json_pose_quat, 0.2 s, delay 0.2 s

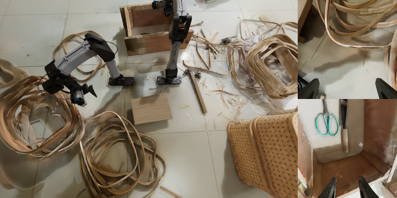R 422 -170 263, 32 2 -95, 95 3 32, 37. L -202 357 192, -42 -33 -85, -51 86 -9, 92. Camera -414 5 898, 28 -3 -96, -4 -100 2
{"right": {"position": [0.422, -0.170, 0.263], "rotation": [0.111, 0.686, 0.709, 0.119], "gripper": 0.037}, "left": {"position": [-0.202, 0.357, 0.192], "rotation": [0.254, 0.243, -0.929, 0.113], "gripper": 0.092}}

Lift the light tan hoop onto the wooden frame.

{"left": {"position": [-0.246, 0.268, 0.183], "rotation": [0.318, 0.490, -0.793, 0.173]}}
